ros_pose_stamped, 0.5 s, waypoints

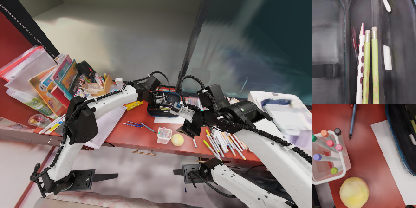R 198 -204 196, 24 43 -87, 89 -45 3, 73. L 380 -122 72, 15 -51 -85, -96 15 -26, 46. Camera 17 -62 637, 55 -6 -83, -5 -100 4
right_pose: {position: {x: 0.1981, y: -0.2042, z: 0.1956}, orientation: {x: -0.821, y: -0.512, z: -0.223, w: 0.122}}
right_gripper: {position: 0.0734}
left_pose: {position: {x: 0.3796, y: -0.1219, z: 0.0718}, orientation: {x: 0.601, y: -0.750, z: 0.256, w: 0.106}}
left_gripper: {position: 0.0461}

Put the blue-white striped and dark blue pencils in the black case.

right_pose: {position: {x: 0.2191, y: -0.2591, z: 0.2050}, orientation: {x: -0.869, y: -0.402, z: -0.275, w: 0.092}}
right_gripper: {position: 0.0746}
left_pose: {position: {x: 0.3493, y: -0.0550, z: 0.0988}, orientation: {x: 0.606, y: -0.745, z: 0.258, w: 0.108}}
left_gripper: {position: 0.0475}
